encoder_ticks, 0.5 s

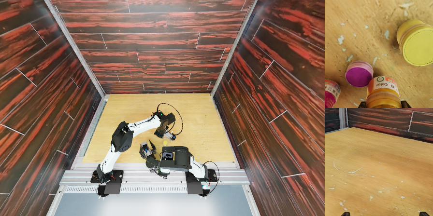R joints 82 124 36 82 60 -1, 195 65 85, 92 38 -7, 39 -91 12, 62. L joints -54 130 111 -69 -3 68, 273 -48 56, 4 2 -100, -85 52 -3, 31. Camera -112 -56 884, 62 0 -79, 0 -100 0
2982,3454,2455,2976,2727,2034,62,1439,3532,3309,1259,2015,2823,31

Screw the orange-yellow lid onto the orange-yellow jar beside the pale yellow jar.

2982,3454,2455,2976,2727,2034,62,1426,3553,3311,1260,2046,2790,18
